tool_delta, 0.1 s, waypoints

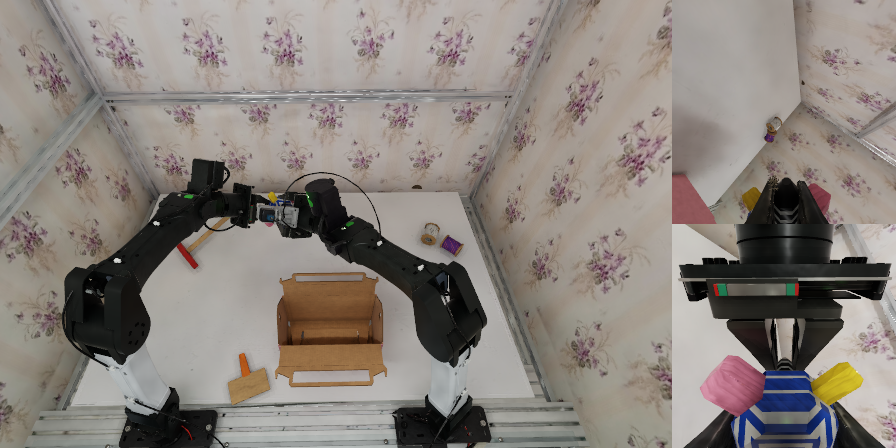R -132 621 571, -72 36 59, 14 -76 64, 60. L -170 639 602, 66 56 51, 14 -75 64, 16. Camera 885, 1 76 65, 100 -1 0

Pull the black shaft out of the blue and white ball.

R500499500500501499459 L500499500501499501485
